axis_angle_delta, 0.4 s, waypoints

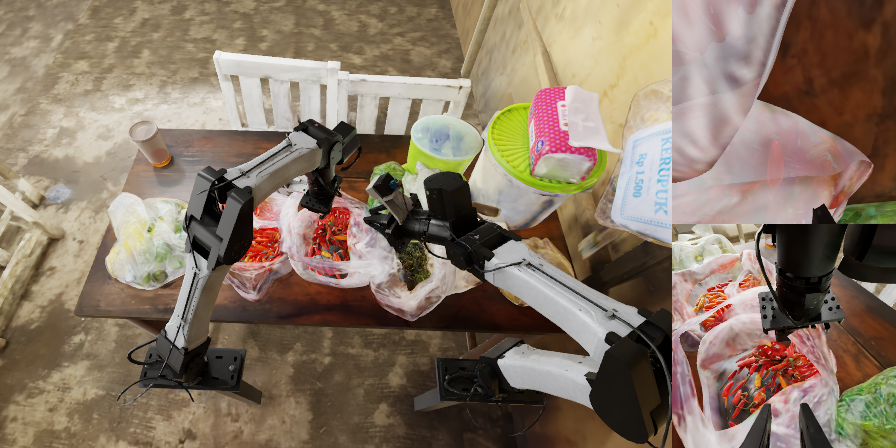R 276 -53 186, 43 74 -52, 86 -50 0, 21. L 360 56 68, -1 0 -100, 94 -33 -1, 26. Camera -112 6 831, 50 2 -87, 4 -100 0

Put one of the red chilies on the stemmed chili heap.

right gripper: 2.0
left position: -1.3 -0.2 -1.7; rotation: -0.03 -0.04 -1.00 3.1; gripper: 2.6
